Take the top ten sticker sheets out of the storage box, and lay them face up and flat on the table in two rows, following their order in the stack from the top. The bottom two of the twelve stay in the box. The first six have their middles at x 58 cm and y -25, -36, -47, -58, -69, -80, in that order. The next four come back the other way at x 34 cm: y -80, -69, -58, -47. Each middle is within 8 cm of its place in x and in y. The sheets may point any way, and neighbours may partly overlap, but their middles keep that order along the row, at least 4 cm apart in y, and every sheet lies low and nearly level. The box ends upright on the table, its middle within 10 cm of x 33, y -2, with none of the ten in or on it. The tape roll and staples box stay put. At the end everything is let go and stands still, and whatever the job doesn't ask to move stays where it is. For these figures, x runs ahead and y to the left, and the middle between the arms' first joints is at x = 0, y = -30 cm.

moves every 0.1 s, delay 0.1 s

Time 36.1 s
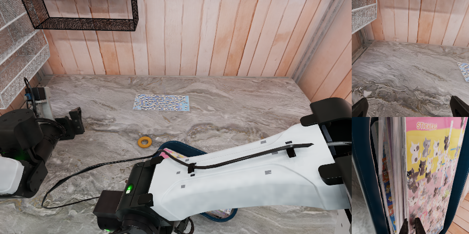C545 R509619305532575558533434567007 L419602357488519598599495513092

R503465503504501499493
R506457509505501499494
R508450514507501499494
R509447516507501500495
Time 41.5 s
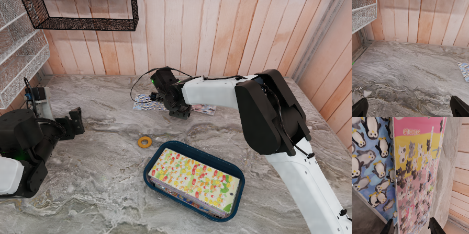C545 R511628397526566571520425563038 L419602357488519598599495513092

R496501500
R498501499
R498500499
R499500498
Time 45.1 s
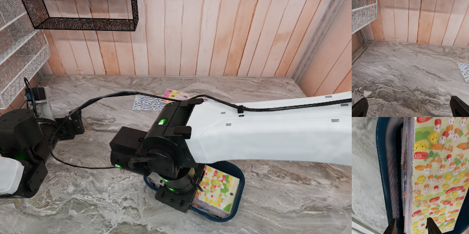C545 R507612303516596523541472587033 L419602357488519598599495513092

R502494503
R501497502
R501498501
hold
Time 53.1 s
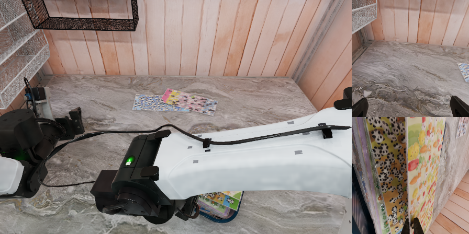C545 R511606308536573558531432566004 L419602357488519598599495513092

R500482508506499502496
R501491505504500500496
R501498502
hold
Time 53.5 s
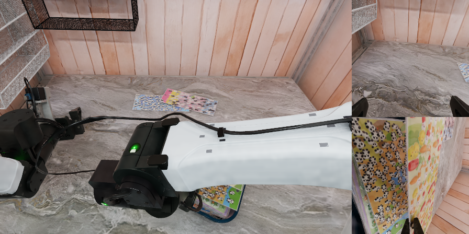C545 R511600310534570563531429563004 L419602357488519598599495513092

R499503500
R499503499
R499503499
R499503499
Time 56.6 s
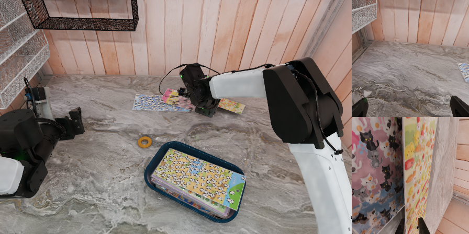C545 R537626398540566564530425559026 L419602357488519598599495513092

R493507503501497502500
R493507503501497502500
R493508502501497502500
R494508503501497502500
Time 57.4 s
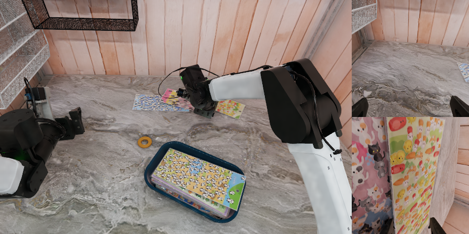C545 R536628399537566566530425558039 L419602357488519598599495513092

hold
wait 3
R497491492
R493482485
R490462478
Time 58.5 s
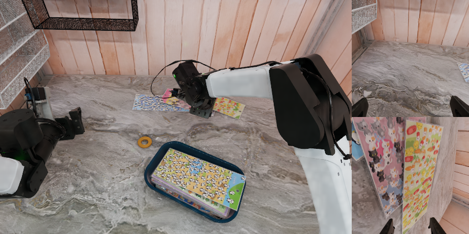C545 R530619389535569564527428563039 L419602357488519598599495513092

R482459417490504507500
R484479408486504508500
R486491403483504508500
R488493403482505508494
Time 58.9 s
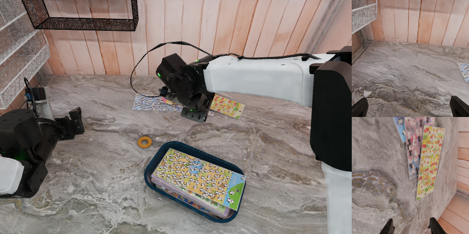C545 R521608365529576558531435570039 L419602357488519598599495513092

R487489405483505509494
R486487405484506509494
R487487405483506509500
R488488406483506508500
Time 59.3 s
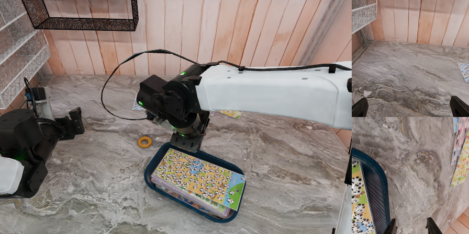C545 R513608337522587544534450580032 L419602357488519598599495513092

R491489409483507508500
R496495424485507506500
R500500438488507505500
R505506463492507503500
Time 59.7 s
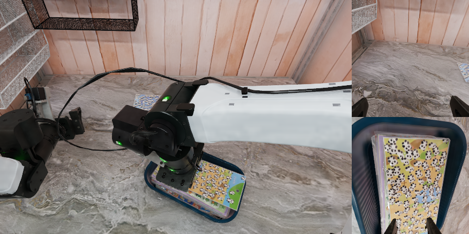C545 R506608310516594530536466587032 L419602357488519598599495513092

R508510482496506502500
R507503494499505502500
R503496498500504503500
R501490500501503504500
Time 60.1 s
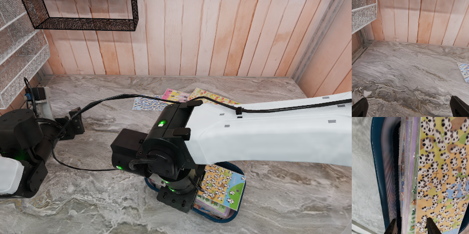C545 R508613303518595524539471588032 L419602357488519598599495513092

R502489500501503503500
R503489500501503502500
R504489500501503502500
R504489500
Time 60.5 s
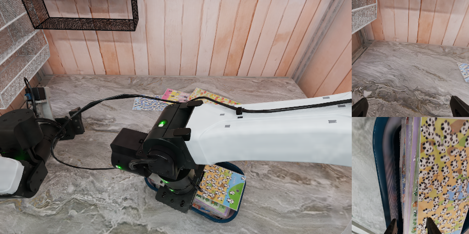C545 R507613303516596524540471587032 L419602357488519598599495513092

R504491500
R504495500
R503499499
hold
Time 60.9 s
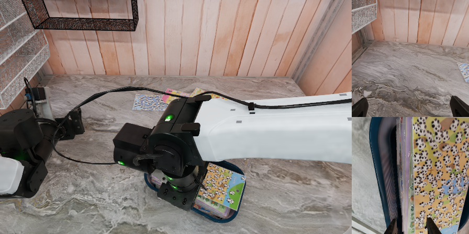C545 R508611303515596524542471586032 L419602357488519598599495513092

hold
hold
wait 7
R503503501500500499492
R508506502499500499492
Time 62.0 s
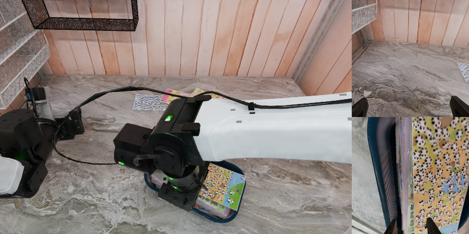C545 R508611303516596524542471586030 L419602357488519598599495513092

R515510503499500498500
R522515504498501497500
R518516503
R510517503
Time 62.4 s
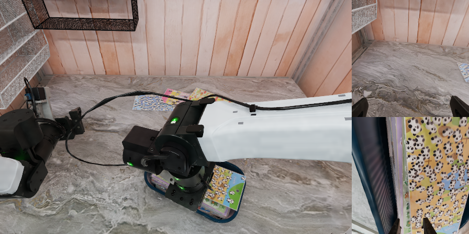C545 R513614304519595523544471585024 L419602357488519598599495513092

R503515502
R500513502
R499509502
R499506501
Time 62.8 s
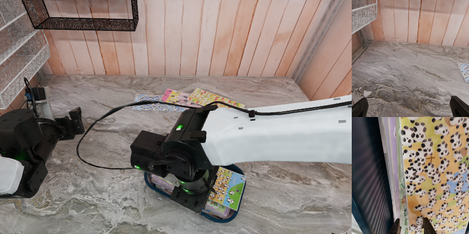C545 R515617304519596522544471585024 L419602357488519598599495513092

R502505503
R504504505
R505504504
R504503502
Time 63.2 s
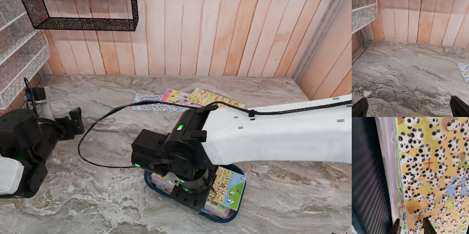C545 R515618306519596523544471585024 L419602357488519598599495513092

R503503500
R502503500
R502503500
R502503500
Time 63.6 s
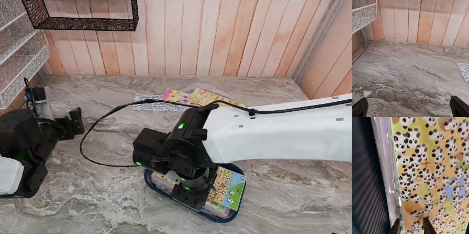C545 R515618306519596522544471585024 L419602357488519598599495513092

R502502500
hold
hold
hold
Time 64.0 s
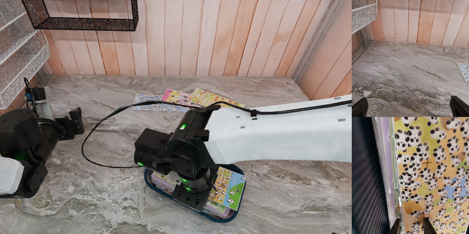C545 R515619306518596523543472586024 L419602357488519598599495513092

hold
R500501498505500497494
R499501496509500495494
R499501496514500492492
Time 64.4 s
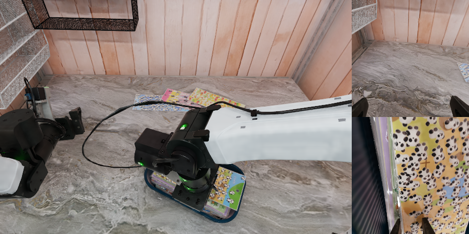C545 R516618306519595524542470586021 L419602357488519598599495513092

R499502496518500490495
R501502499523501486494
R504503502527502484500
R505499504525502485500
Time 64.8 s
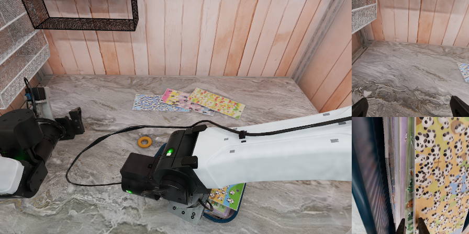C545 R514619304524589540537454581013 L419602357488519598599495513092

R505496504520503488500
R504495503513503492488
R504493502509503494488
R503492500505502496500
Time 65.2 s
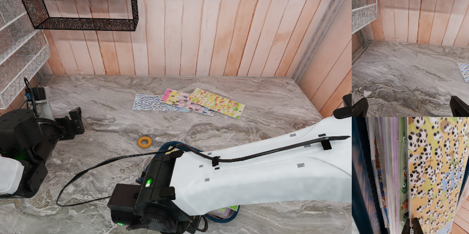C545 R514618305531578554532437571003 L419602357488519598599495513092

R501490500504502496500
R500487501505501498500
R498485501506500500500
R500480502507500500498
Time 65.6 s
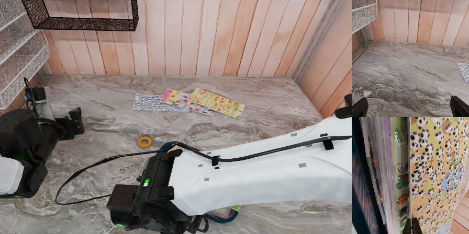C545 R515616304533577555533436570001 L419602357488519598599495513092

R501473505509500500500
R502463508509500500500
R502456511510500500500
R500500500500500500500
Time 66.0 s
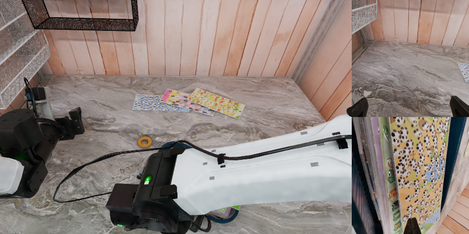C545 R516612305533575557533434568000 L419602357488519598599495513092

R500500500500500500500
R500506498
R498499500
R498499501
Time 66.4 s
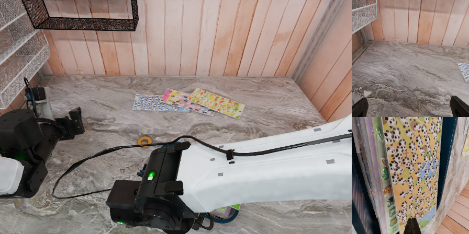C545 R516611305532576557534435568000 L419602357488519598599495513092

R498499501
R499503499501500498517
R500507497501500496517
R501513496502501494513
R503520495503501492500
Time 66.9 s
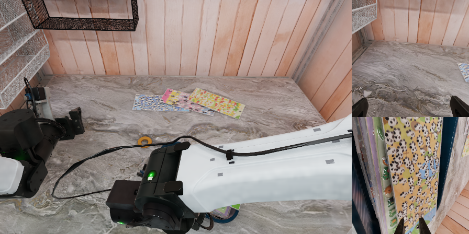C545 R516611305532576557533435568015 L419602357488519598599495513092

R503520496505501492500
R504517498507500493500
R504510504508500495500
R504505508509500496500
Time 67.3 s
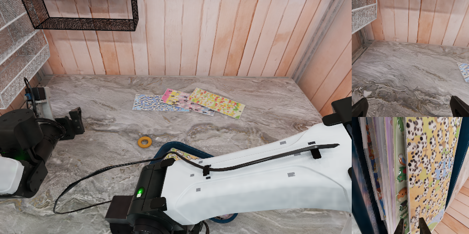C545 R517617303538573557529432567016 L419602357488519598599495513092

R504502510510500495500
R505502512511500495500
R504502509509499495500
R503501507507499496500
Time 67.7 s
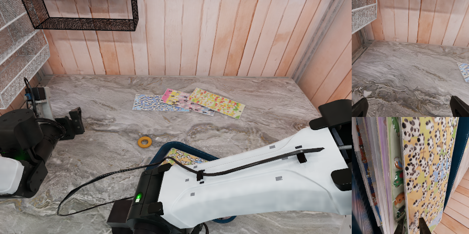C545 R518617305539569561528428563016 L419602357488519598599495513092

R501500505506499497500
R501500504505500497500
R502501504505500497500
R502501503504500497500
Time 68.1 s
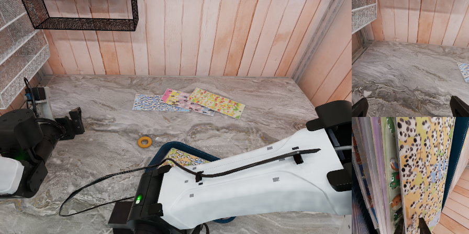C545 R518617305539567563527426562016 L419602357488519598599495513092

R502500503503499497500
R501499502502500498500
R502499501
R502499500
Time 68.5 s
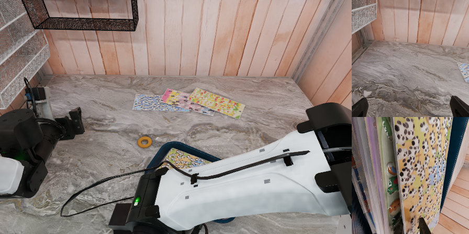C545 R518618306540565565526424560016 L419602357488519598599495513092

hold
hold
hold
hold
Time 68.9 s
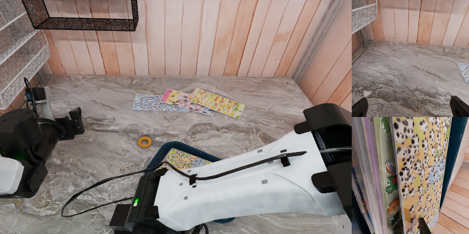C545 R518618306541564565525423559016 L419602357488519598599495513092

hold
R499500500500500500484
R499500500500500500484
R498500499500500501492
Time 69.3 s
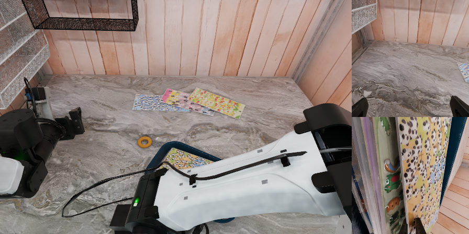C545 R519617307542563566524423559007 L419602357488519598599495513092

R497503498499500502493
R497503498499501502493
R497503499
R497502498
R497501498
R497497498
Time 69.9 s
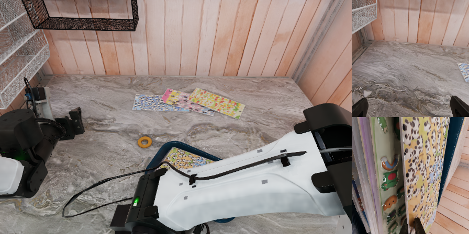C545 R519617307542562566523422559007 L419602357488519598599495513092

R498495498
R499492498499500504494
R500489498499500505494
R501483498499500507494
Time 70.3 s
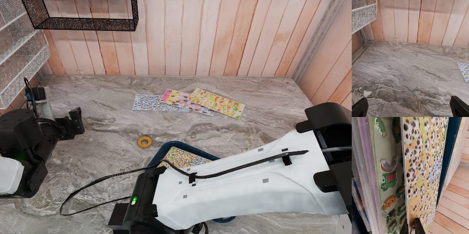C545 R518616307541563566524423559006 L419602357488519598599495513092

R501477498499500509494
R502468499498500508494
R503463500497500506494
R503463500497499503495
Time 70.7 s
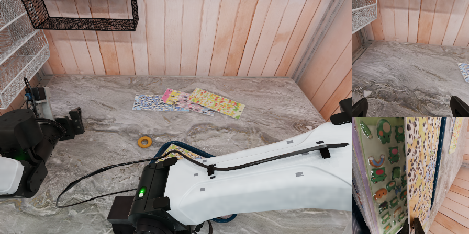C545 R517610306537566565531425559005 L419602357488519598599495513092

R504464501497499502496
R507474501
R508482501
R509487501499498497497
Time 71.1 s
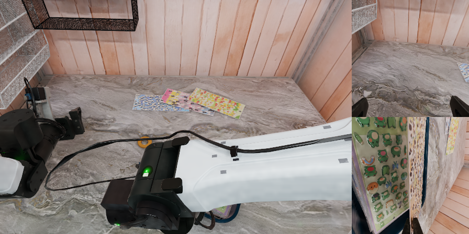C545 R516603306534570563534428560003 L419602357488519598599495513092

R507489501499498498497
R506489501
R506489502
R505490502
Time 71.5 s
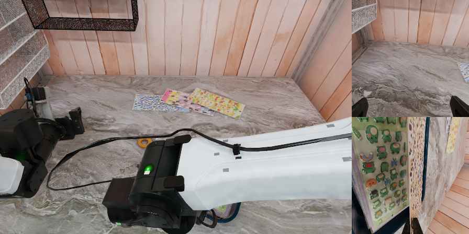C545 R517602306534570563533428562003 L419602357488519598599495513092

R503493501
R501496501
hold
hold
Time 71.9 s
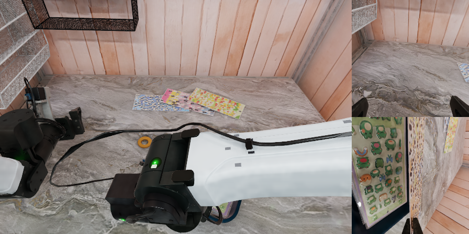C545 R518600306534570563532429562003 L419602357488519598599495513092

hold
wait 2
R504501510501501500498
R509503519
R518505535502502499498
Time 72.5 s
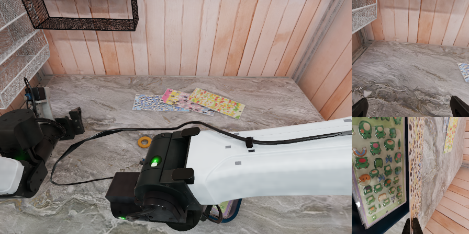C545 R519600307535570562532429562003 L419602357488519598599495513092

R524507546502502500498
R530509559503501500498
R532511569503500500498
R532512576504499500498
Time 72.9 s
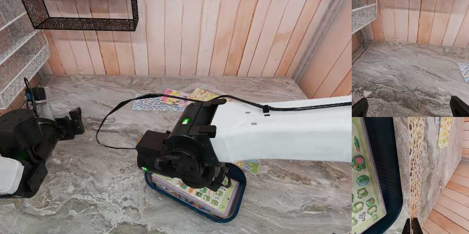C545 R529601322540570560536428560003 L419602357488519598599495513092

R529512580504498500498
R527512581504497500498
R526511583504497500498
R526514583504497499498
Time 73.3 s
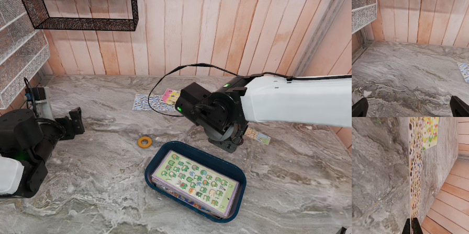C545 R544603347544568558539427556003 L419602357488519598599495513092

R525518585503497499498
R523516588504497501498
R522513590505497503498
R521519586505497504498
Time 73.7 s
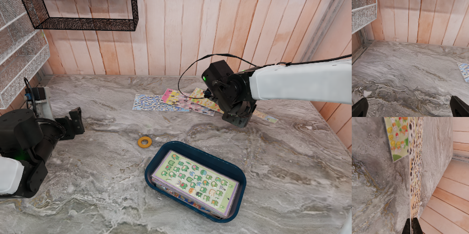C545 R558608371550566556538425554003 L419602357488519598599495513092

R520527580505497503498
R511540560504496503498
R503548542503495503498
R496543527503494504498
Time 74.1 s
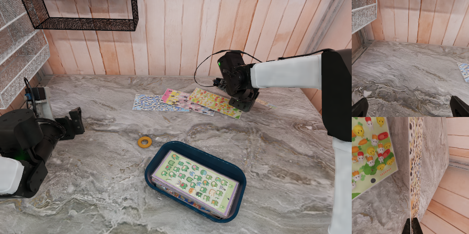C545 R568616392552565555539424552003 L419602357488519598599495513092

R492535521504495505498
R490523515505496505538
R491519509503496504538
R492517505502497503525
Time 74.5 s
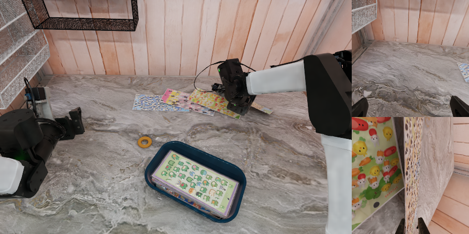C545 R568623396550564558538424552026 L419602357488519598599495513092

R493517504501497503500
R493517503501498503500
R494517503501498503500
R494517503501498503500
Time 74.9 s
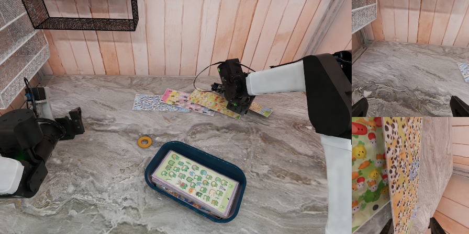C545 R567623397550564559538423551039 L419602357488519598599495513092

R494516502500498503500
R495510502
R497503502
R498498502
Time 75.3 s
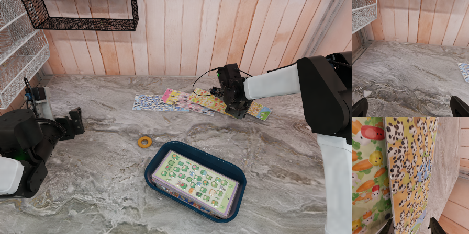C545 R566627397547566559539424553039 L419602357488519598599495513092

R499498501
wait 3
R496491492
R492483486
R488465479
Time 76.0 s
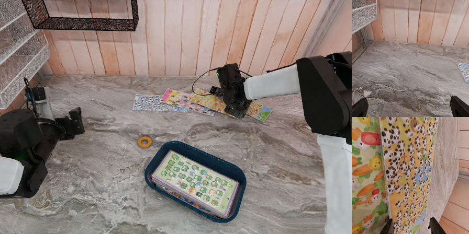C545 R566628397547566559539425553039 L419602357488519598599495513092

R484444476
R477430466500502502500
R474428455498502503500
R468447439493501505500
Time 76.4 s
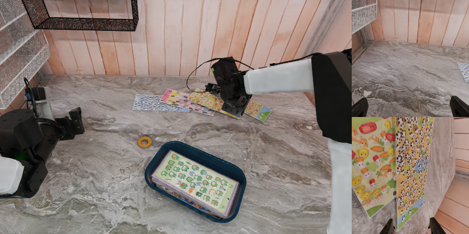C545 R559617389544568558539427556039 L419602357488519598599495513092

R465466427489500506500
R464483419486500507500
R465494414484499508500
R466499413482500508500
